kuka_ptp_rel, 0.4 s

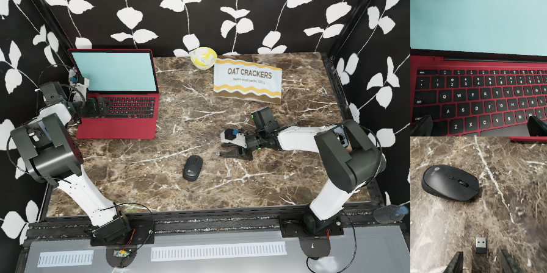R joints 25 101 43 -1 -49 -51, 263 -44 35, 0 82 -57, 100 -1 -2, 37. L joints 27 115 75 -16 33 18, 467 434 60, 66 -29 -69, -13 -95 28, 94. Camera -97 47 858, 46 -2 -89, -4 -100 0

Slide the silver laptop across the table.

R: PTP_REL {A1 0.00, A2 0.01, A3 0.00, A4 0.00, A5 -0.07, A6 0.00}
R: GRIP(36.0)
L: PTP_REL {A1 1.60, A2 4.75, A3 4.31, A4 2.30, A5 2.40, A6 -0.92}
L: GRIP(95.3)
